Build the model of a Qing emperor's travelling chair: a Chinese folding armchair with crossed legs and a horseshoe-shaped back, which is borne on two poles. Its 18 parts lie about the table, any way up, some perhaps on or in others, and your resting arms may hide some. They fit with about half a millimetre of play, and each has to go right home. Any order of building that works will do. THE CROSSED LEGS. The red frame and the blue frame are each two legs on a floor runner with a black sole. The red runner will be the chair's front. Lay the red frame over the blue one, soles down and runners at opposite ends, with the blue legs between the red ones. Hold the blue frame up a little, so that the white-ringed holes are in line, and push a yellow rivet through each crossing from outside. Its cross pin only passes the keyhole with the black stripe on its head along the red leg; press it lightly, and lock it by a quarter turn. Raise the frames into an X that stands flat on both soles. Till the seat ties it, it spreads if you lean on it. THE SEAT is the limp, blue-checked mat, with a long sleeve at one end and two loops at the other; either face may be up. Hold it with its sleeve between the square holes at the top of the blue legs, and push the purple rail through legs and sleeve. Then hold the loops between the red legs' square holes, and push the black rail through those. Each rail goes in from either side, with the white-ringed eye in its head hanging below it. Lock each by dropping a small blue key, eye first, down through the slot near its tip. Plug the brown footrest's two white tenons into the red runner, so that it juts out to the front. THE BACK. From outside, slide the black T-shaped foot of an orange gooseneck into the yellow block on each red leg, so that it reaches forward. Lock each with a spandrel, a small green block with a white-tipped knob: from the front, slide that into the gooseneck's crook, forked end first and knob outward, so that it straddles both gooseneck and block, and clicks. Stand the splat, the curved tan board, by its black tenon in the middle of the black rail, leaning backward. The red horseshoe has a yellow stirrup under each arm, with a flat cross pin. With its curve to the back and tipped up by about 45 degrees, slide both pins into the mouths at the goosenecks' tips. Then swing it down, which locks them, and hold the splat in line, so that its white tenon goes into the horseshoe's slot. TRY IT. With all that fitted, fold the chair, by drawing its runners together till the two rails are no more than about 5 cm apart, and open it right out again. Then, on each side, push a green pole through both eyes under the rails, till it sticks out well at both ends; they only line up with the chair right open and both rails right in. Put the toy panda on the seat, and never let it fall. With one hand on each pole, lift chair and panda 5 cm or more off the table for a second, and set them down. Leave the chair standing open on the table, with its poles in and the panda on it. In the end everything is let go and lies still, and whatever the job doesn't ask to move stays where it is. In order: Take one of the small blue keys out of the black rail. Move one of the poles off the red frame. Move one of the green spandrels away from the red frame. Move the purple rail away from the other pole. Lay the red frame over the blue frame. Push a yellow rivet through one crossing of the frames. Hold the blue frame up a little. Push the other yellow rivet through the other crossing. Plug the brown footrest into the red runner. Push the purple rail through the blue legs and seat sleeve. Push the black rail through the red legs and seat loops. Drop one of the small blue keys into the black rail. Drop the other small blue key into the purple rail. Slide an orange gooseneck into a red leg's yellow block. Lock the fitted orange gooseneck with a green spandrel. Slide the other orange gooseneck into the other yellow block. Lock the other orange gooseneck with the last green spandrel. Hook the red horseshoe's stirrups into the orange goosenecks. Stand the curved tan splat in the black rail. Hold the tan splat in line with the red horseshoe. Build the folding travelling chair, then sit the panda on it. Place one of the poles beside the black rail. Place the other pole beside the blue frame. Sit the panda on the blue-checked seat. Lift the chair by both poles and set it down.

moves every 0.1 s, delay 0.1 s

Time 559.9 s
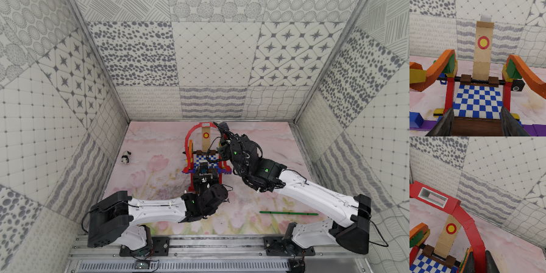C551 R519629360474523594589468533014 L501663344496518598600492505056

R502502502
R502502502
R502502502
R502502502
R502502502
R501502501
R501502501
R501502501
R501502501
R501502500
R501502500
R501502500
R501502500
R501502500
R501502502
R502502504501502499490
R502502504
R502502503
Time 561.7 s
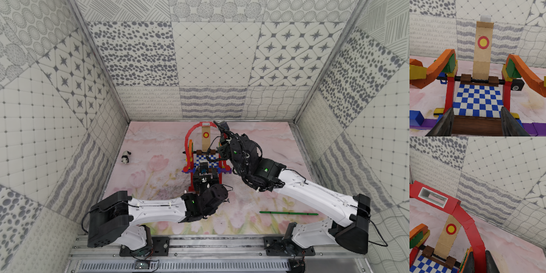C551 R519629361474522594589468532014 L501663344496518598600492505056

R502503502
R502504502
R502504502
R502504502
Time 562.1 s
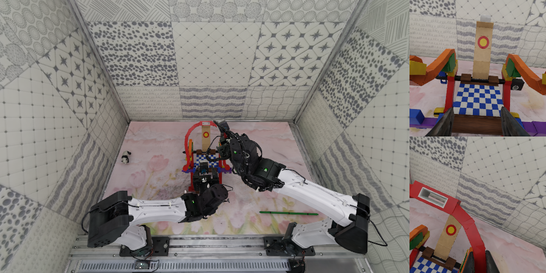C551 R519629361474521594590469531014 L501663344496518598600492505056

R502504502
R501504501
R501504501
R501505501
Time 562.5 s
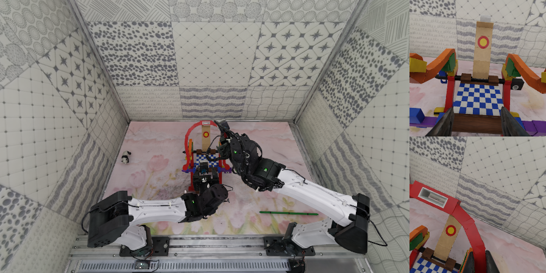C551 R519629362475521595590469531014 L501663344496518598600492505056

R501505501
R501505500
R501505500
R501511501494500497490
R501518502489499496490
R501523501484498495490
R500528500481497495490
R500528500480497495490
